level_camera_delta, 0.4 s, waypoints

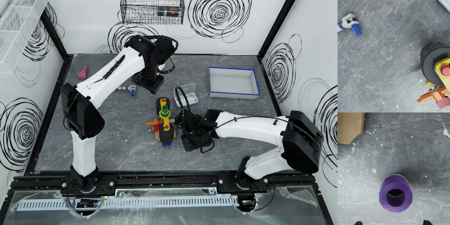R 118 787 343, -9 98 17, 95 3 31, 56. L -67 628 513, -9 96 27, 86 21 -46, 51. Camera 860, 2 85 53, 100 -3 0

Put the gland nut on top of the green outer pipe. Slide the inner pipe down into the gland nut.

R504496501501499496501 L446542591492561517495
